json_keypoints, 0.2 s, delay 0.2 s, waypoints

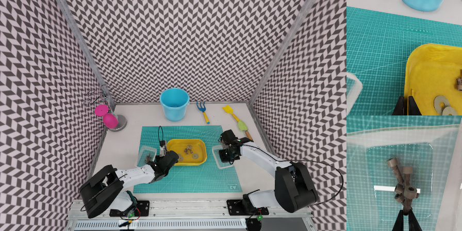R 245 -237 42, 13 0 -99, 11 -99 1, 8. L 279 117 63, 78 -5 -62, 5 -99 15, 7. Camera -87 66 882, 63 1 -78, -1 -100 -2
{"right": {"points": [229.4, -236.8, 160.8, 243.2, -222.9, 41.5, 246.4, -250.6, 42.0]}, "left": {"points": [184.7, 123.0, 136.9, 279.5, 103.4, 64.7, 278.2, 129.9, 60.7]}}

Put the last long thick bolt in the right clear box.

{"right": {"points": [230.5, -237.1, 160.5, 242.8, -214.9, 41.3, 248.4, -257.4, 41.7]}, "left": {"points": [183.4, 122.9, 135.4, 279.0, 106.2, 63.9, 277.7, 128.0, 60.6]}}
